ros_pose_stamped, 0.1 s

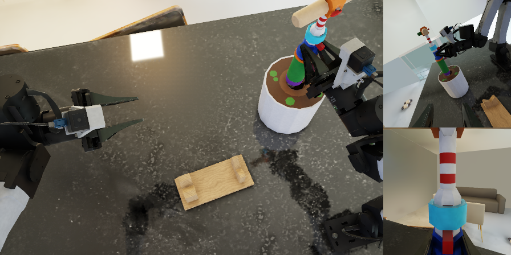R 341 -270 298, 92 27 27, 27 -96 1, 30. L 272 87 350, -1 -99 -10, -90 5 -44, 35. Camera 5 8 844, 39 -2 -92, -24 -97 -8
right_pose: {position: {x: 0.3414, y: -0.2695, z: 0.2980}, orientation: {x: -0.597, y: -0.088, z: -0.791, w: 0.106}}
right_gripper: {position: 0.0300}
left_pose: {position: {x: 0.2722, y: 0.0871, z: 0.3497}, orientation: {x: 0.390, y: -0.631, z: 0.568, w: 0.356}}
left_gripper: {position: 0.0353}

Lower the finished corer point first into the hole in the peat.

right_pose: {position: {x: 0.3410, y: -0.2705, z: 0.2650}, orientation: {x: -0.621, y: -0.090, z: -0.772, w: 0.103}}
right_gripper: {position: 0.0267}
left_pose: {position: {x: 0.2722, y: 0.0871, z: 0.3495}, orientation: {x: 0.390, y: -0.631, z: 0.568, w: 0.356}}
left_gripper: {position: 0.0355}
